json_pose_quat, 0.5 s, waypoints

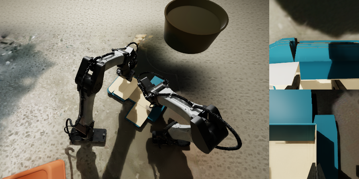R 209 -160 82, 40 -25 -88, -52 -85 0, 2. L 374 34 39, 6 -9 -99, -52 -85 4, 50. Camera -166 -41 842, 50 2 -87, 4 -100 0
{"right": {"position": [0.209, -0.160, 0.082], "rotation": [0.067, 0.935, -0.262, 0.231], "gripper": 0.002}, "left": {"position": [0.374, 0.034, 0.039], "rotation": [0.034, 0.962, -0.267, 0.041], "gripper": 0.050}}

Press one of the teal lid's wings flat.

{"right": {"gripper": 0.000}, "left": {"position": [0.407, 0.027, 0.045], "rotation": [0.015, 0.961, -0.269, 0.054]}}
